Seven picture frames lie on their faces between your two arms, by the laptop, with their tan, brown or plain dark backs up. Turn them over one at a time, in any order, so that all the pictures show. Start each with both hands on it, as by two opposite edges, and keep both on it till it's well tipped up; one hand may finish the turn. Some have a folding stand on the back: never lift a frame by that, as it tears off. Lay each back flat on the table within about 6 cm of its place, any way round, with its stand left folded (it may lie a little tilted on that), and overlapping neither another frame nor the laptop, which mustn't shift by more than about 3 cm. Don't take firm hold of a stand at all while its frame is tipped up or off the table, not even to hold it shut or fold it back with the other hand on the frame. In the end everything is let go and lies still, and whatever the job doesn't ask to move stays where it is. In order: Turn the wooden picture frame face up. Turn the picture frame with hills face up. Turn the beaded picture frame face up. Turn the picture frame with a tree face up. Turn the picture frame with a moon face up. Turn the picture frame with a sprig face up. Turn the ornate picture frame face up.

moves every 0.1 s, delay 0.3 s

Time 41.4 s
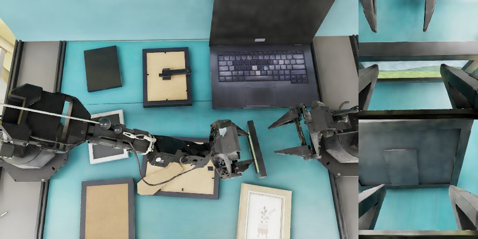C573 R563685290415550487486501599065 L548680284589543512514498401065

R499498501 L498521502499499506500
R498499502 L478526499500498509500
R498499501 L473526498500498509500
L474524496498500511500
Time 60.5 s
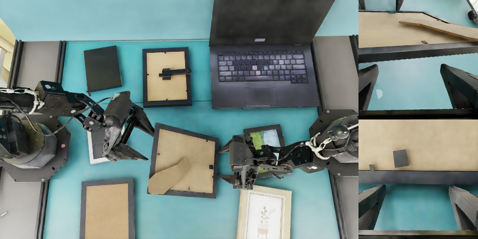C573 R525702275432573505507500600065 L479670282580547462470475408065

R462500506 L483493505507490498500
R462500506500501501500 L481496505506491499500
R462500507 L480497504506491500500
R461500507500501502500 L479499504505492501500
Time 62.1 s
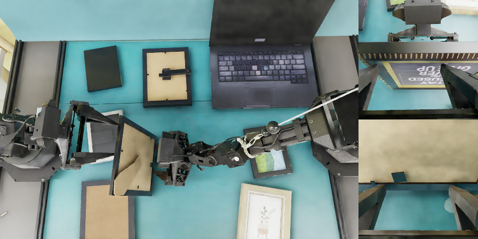C573 R478698278424565506507499600065 L459652283592539497496502400065

R514457499500500506500 L500510505499498504500
R516457497500500506500 L500508503499499503500
R515459497500499506500 L500505502
R515459497500499506500 L500503501
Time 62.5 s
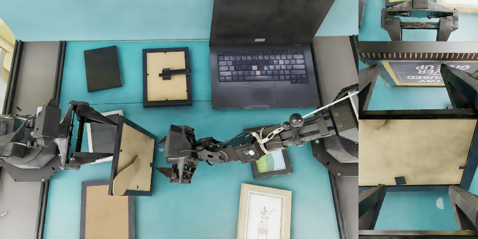C573 R482686279421561507508500600065 L459653284591541497496500400065

R514460499501500506500
R514462498500500506500
R510473497499500505500
R508479498500499504500 L502500500
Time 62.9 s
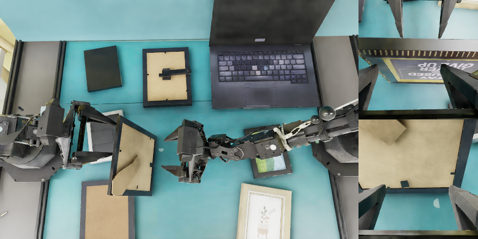C573 R486673279417556507508499600065 L459654284590543497497500400065

R508481499500499503500 L505499500
R508481498500499503500 L506499500
R507483497500499503500 L506498499
R506486497 L506495499
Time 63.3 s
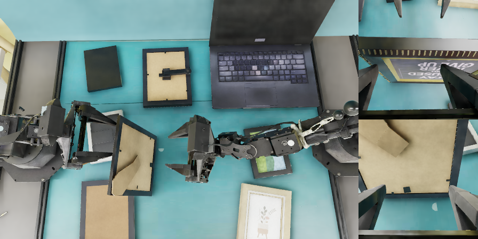C573 R489664278414551507508500600065 L459655284590543497497500400065

R505487498 L506494499
R505488499500499502500 L506494500
R505489498 L506493500
R505488498500499502500 L506493500
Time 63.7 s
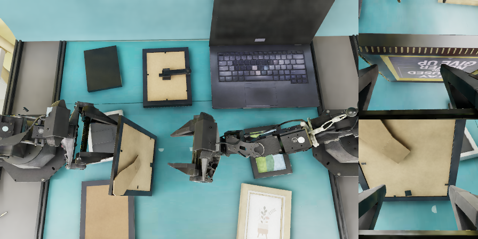C573 R491659278413549507508500600065 L461657284589545497496500400065

R504491498 L505492499
R503495498 L504492500
R502497498 L503492500
R502498498 L503492499
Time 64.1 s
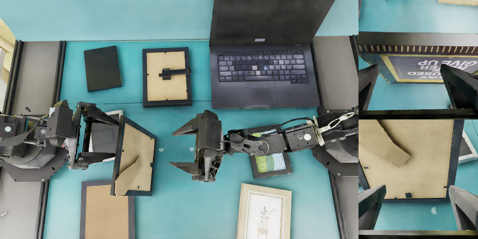C573 R492656278412548507508500600065 L462657284589545497496500400065

R502497498 L503492500
R502498498 L502494499
R501497499 L501497500
L501498499
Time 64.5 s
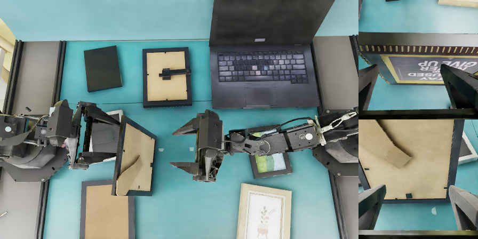C573 R492656278412547507508500600065 L462656284590544497496500400065

hold
hold
hold
hold
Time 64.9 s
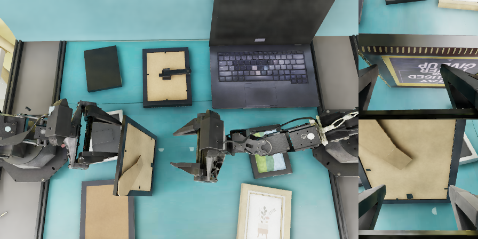C573 R493655278412547506507500600065 L462655284590543497497500400065

L515500499
L530500497499501500500
L527500498
L530500499500501500500
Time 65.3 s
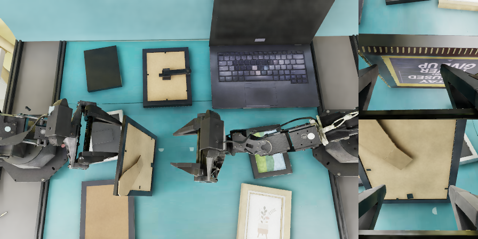C573 R493655278412547506507500600065 L464654284590543496496500400065

L535501499
L533501499
L530501499499500500500
L528500498
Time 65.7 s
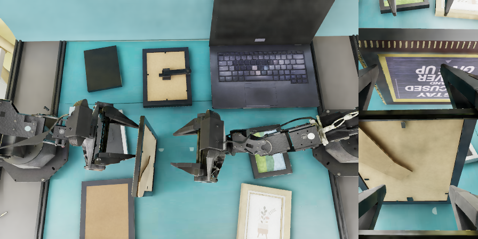C573 R493655278412547506507500600065 L475655283590543494494499400065

L505506500500500501500
R500500500 L481513502501500503500
L472516503501500503500
L468522504501500504500
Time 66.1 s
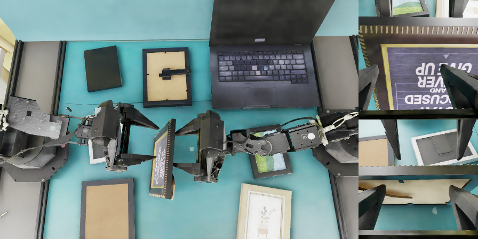C573 R493655278412547506507500600065 L484655282590543494494498400065

L467528505501499505500
L465532505501499506500
L475523503500499505500
L485529502500500506500
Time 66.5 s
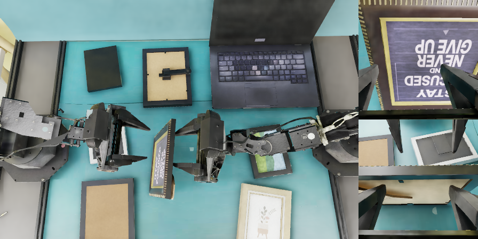C573 R493655278412547506507500600065 L476660282588546494493499400065

L492538502500500507500
L494533502500500506500
L494535502500500507500
L494541502501500509500
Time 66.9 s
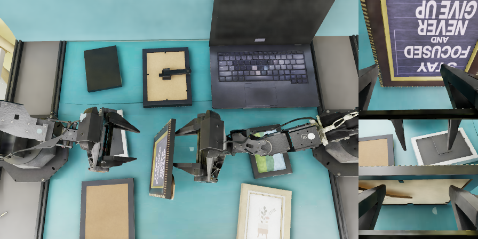C573 R493655278412547506507500600065 L470670283585552494493498400065

L494534502501500508500
L493535502501500508500
L493540502501500509500
L493533502501500508500
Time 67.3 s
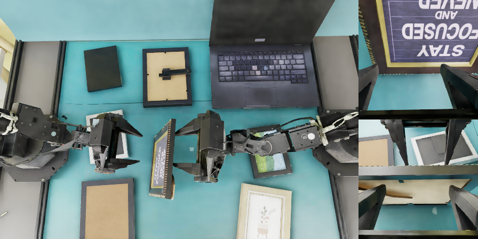C573 R493655278412547506507500600065 L470680283582557493493498400065

L495534502500499508500
L498538501501499508500
L499530501501500506500
R514506499500500498500 L505520500501500504500
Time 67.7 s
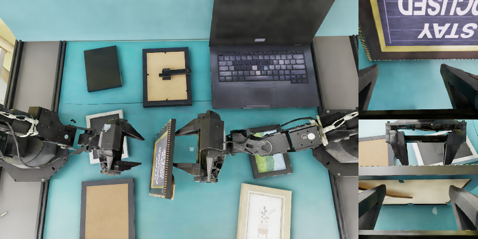C573 R493655278412547506507500600065 L470691283576564493493498400065

R528512498500500496500 L510516499501500503500
R523510499 L507511499
R519509499 L503505498
R518511500500501498500 L501502498
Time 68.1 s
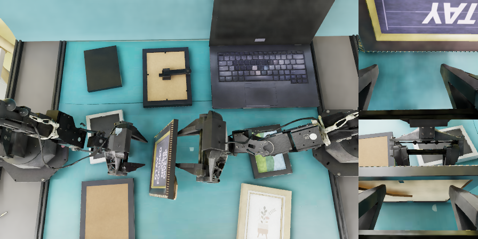C573 R495656277413548506507500600065 L472701284572569494494498400065

R522516500500501497500
R524521499499501496500 L497501498
R526525499499500495500 L496501498
R528528499500500494500 L495501498
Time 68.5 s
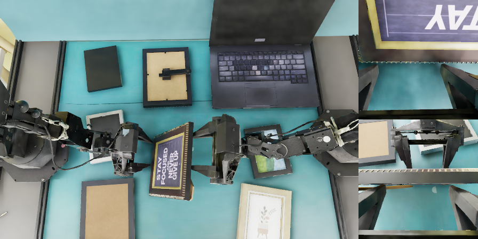C573 R503659277414551506507500600065 L475703284572570495495498400065

R529530500500500493500 L495501499
R529531499500500493500 L495501499
R528533499500500493500 L495501499
R526533500500501493500 L495501499
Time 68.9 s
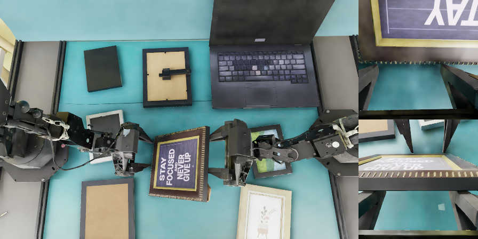C573 R513669276418557506507500600065 L476703284572570495495498400065

R524535500500501492500 L495501499
R522538501500500491500 L495501499
R521540501500500490500 L496501499
R519542501501500489500
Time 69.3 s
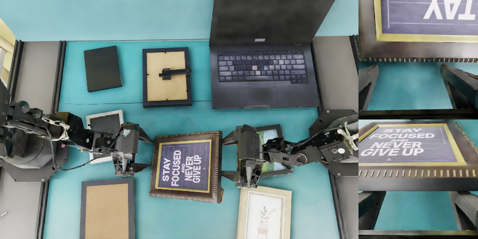C573 R522678275422562505507501600065 L475703283571570495494498400065

R517542502501501489500
R513539502500501490500
R510530502500501492500 L501498500
R507525503501501494500 L501498500
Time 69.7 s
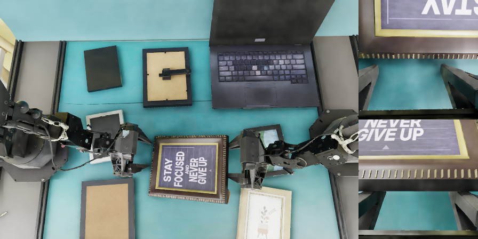C573 R527689275428569505507501600065 L474703283571571495494499400065

R506523503501501495500 L502498500
R504520504501501496500 L502498500
R506513504 L502498500
R507507503501501500500 L503498500
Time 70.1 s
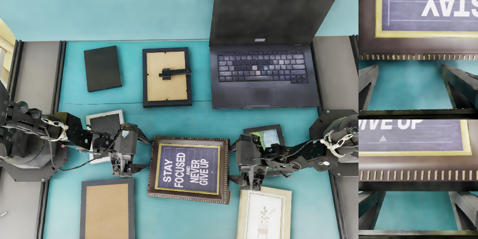C573 R530699274434575505507500600065 L474703283570571494493499400065

R509505503 L503498501
R511505503 L503498500
R508504503 L502499501
R507501503 L500500500
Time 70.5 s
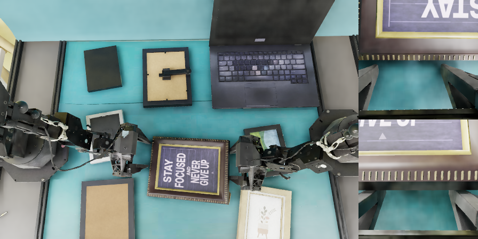C573 R532701274435576505507500600065 L474703283570571495493499400065

R507499503 L499500500
R508498502 L499500501
R505499502
R505502502 L497502500
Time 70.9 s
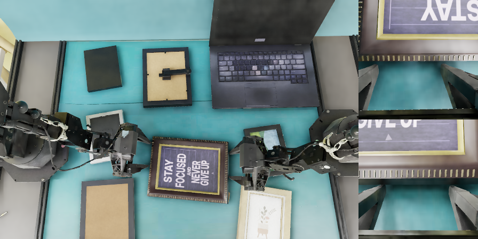C573 R534702274435576505507500600065 L474703283571570495493499400065

R505504503 L497502500
R505504503 L497502500
R504504503 L498501500
R504504503 L498501500
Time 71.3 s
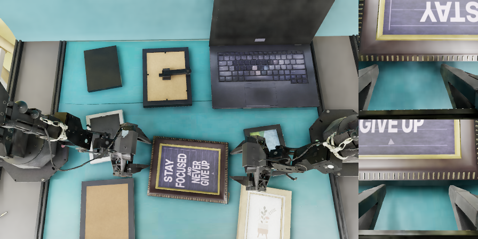C573 R535700274434575505508500600065 L475703283571570495494499400065

R503503502 L497502500
R503503502 L498501500
R501502501 L498501501
R501502501
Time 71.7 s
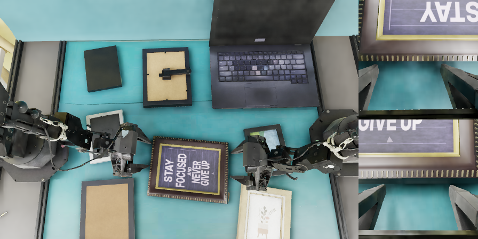C573 R535701274434575505508500600065 L474703283571570495494499400065

R501502501
R501502501
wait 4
R501494500500499502500 L498492500
R503487500500499503500 L495484501
R503475499500499508500 L494474501
R502467499500500512500 L493470501500499499500
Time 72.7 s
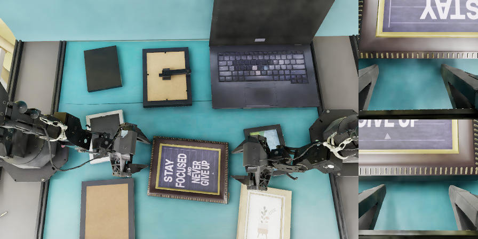C573 R536701275435576506508499600065 L474702283571570495494499400065

R484464490493498512500 L493468486496498495500
R466462482487496510500 L494467469491499491500
R459471483488496506500 L488477458490501492500
R461479487491496503500 L483486459490501493500
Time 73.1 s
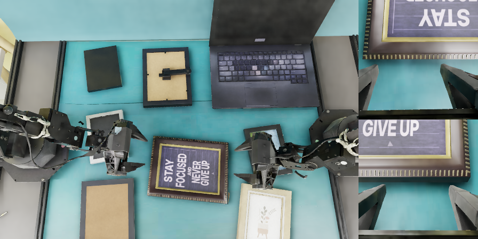C573 R537694275429570505507501600065 L472693283572569495495498400065

R464487488493495501500 L480493463490500494500
R475491492496496501500 L487495477493499496500
R472494491500496500500 L485498478496500497500
R464494487500495499500 L481500476496500497500
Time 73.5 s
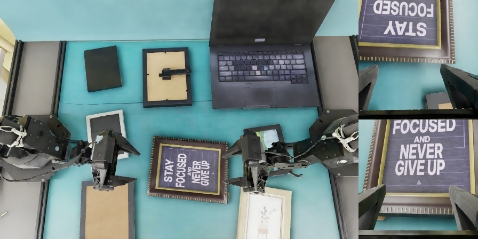C573 R524686268426566491503517598065 L466685268580559486494485401065

R458494485499495499500 L475500467496502496500
R457494484500495499500 L474500468496502497500
R457495484501495499500 L474502471
R456493482501495500500 L474503473499501500500
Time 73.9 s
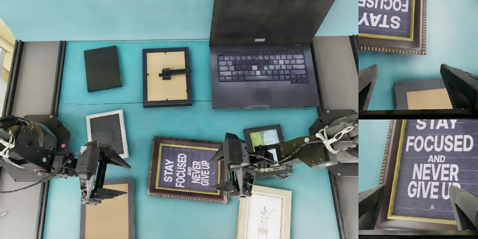C573 R516686265428568487499518598065 L461684261582555483494480402065

R469492487500496501500 L483505482
R470491485500496501500 L484504482501500501500
R465491481500495500500 L482503480501498502500
R460491477500494500500 L476501471501499501500
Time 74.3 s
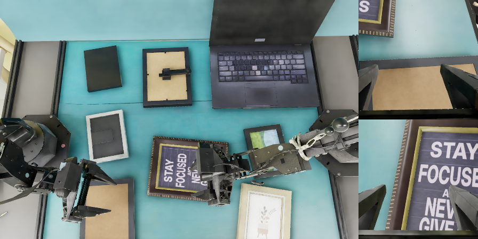C573 R503687260431571484494517598065 L452683250583552479491476403065

R472490481498496501500 L483501479
R471490481499497501500 L483503482502496501500
R466490478501497501500 L481505481504492502500
R460490474503495501500 L475505474504493502500
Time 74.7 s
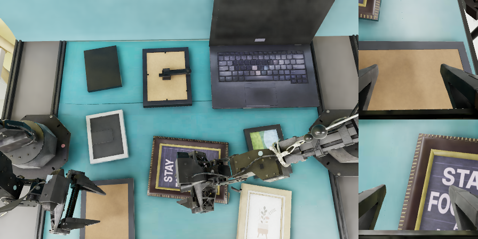C573 R493688255434573482489515598065 L445684244583553480493475403065

R472489480503496502500 L482504481503496502500
R473495482504498502500 L481511487506493503500
R471500482505499503500 L479516490509490503500
R470501481506499504500 L475518487510492503500
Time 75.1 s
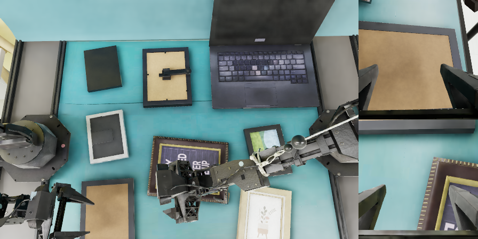C573 R484689249437575481486513598065 L438684237583555488501477403065

R474499482505498504500 L478517490509493503500
R478496485504498505500 L481515493507493503500
R481494486502499505500 L485513495506494502500
R484493488501500505500 L487511495505496502500
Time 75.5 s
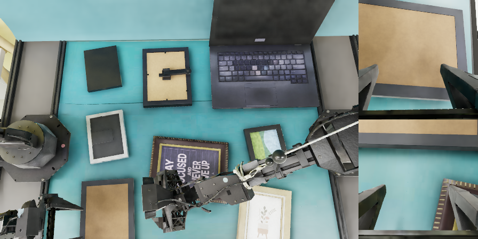C573 R476695245437577486486507599065 L431689234581559502513486402065

R487490489501500504500 L490508496504498501500
R488487490500500504500 L492507496504498501500
R489487491500500504500 L492506496503499501500
R489487490500500504500 L492507496503499501500
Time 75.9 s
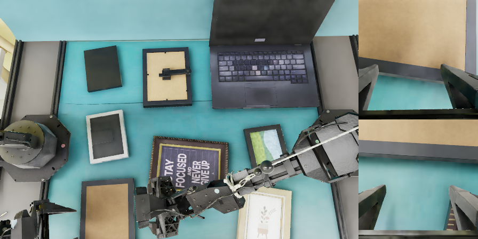C573 R472699242436576489485502599065 L427693233579561512521493403065

R489487491500500504500 L492507496503499501500
R489486491500500505500 L492507496503499501500
R491485492499500504500 L495504496
R493484493499499504500 L497502496
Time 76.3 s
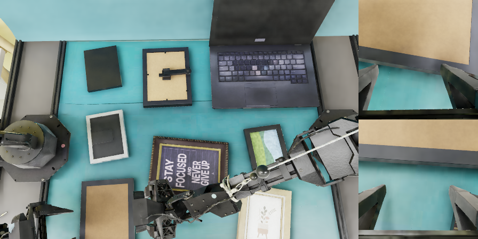C573 R470701240436576490485500599065 L424695233577561517525496403065

R493483495499499504500 L498502497
R493482495499500504500 L498502496
R493483495498500503500 L499502497
R493482494498500503500 L499501498
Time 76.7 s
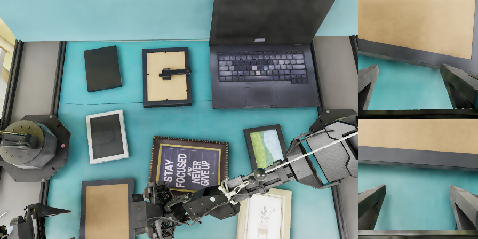C573 R469701240435576491485499599065 L423696233576562519526497403065

R495485495499500503500
R497487497
R498490497
R498491498
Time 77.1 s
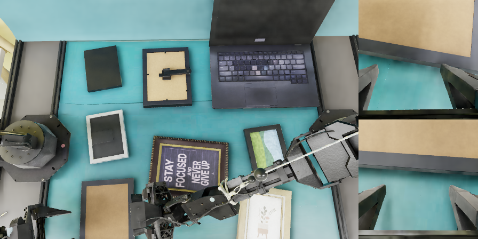C573 R468700239435575491485500599065 L423697232577562519525498403065

R498491499
R498494500
R499497500
hold
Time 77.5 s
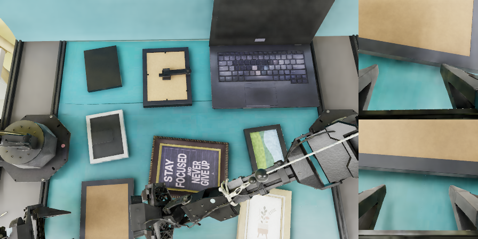C573 R468698238434574490485499599065 L423697232577562518525498403065

hold
hold
hold
hold
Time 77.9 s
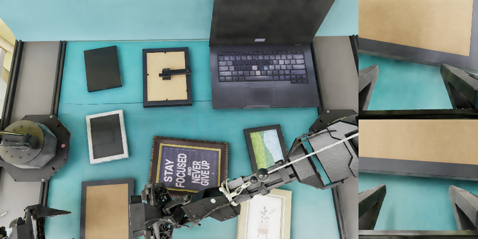C573 R468698238433574490485500599065 L423697232577562518525498403065

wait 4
R498507500 L499506500
R496511500500500498500 L497511501500500502500
R497515499 L497511500
R500521501501501496500 L498510500
R501524502501500496500 L500509500499500502500
R501524502502500496500 L500509500
R502524502501500497500 L501508501
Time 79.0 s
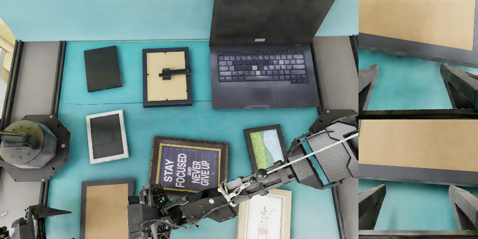C573 R466697237433573489486501599065 L422699232576563518524499403065

R502521504502500497500 L501506502
R502521502501500497500 L502506503500499501500
R501522502501500496500 L503507503
R501519503501500497500 L503505503
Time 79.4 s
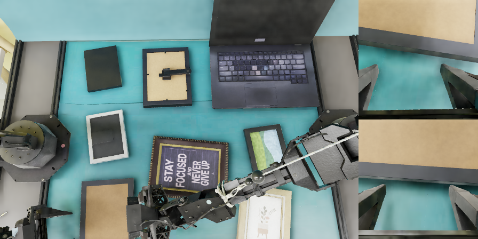C573 R466700237434574490486501599065 L422702232575564517523499403065

R501517503501500497500 L503503503
R502515504 L502501503
R502515504 L502501503
R502515504 L502501503
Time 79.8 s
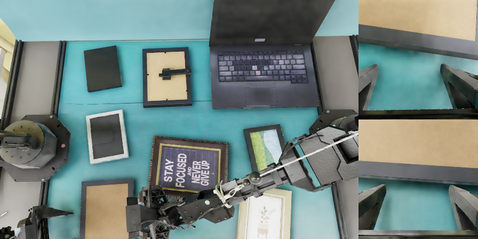C573 R466702237434575490486501599065 L422704231575564517522499403065

R502514504 L502501504
R502510503 L502501503
R502510503 L501500502
R502509503 L501500502
